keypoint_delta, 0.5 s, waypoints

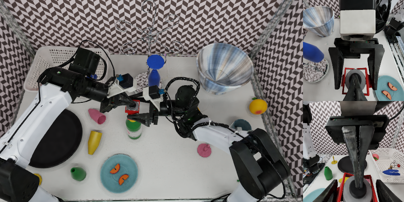R -46 622 325, -100 0 1, 1 1 100, 68. L -49 595 328, 82 57 0, 0 0 -100, 0. Camera 851, 3 87 49, 100 -3 0

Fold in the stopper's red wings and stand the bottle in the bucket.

R501521498501500494499501503 L501524499488514496487517496
